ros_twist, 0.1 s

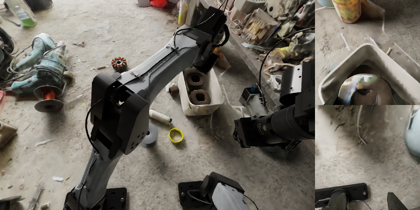R 143 -274 193, 13 -14 -98, -5 -99 14, 52. L 449 -228 182, 48 -49 -73, -71 -70 1, 54. Camera 58 -2 550, 49 -6 -87, -7 -100 3

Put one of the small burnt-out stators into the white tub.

right_twist: {linear: {x: 0.000, y: 0.000, z: 0.000}, angular: {x: 0.00, y: 0.00, z: 0.00}}
right_gripper: {position: 0.052}
left_twist: {linear: {x: 0.019, y: -0.038, z: -0.096}, angular: {x: -0.03, y: -0.02, z: -0.04}}
left_gripper: {position: 0.013}
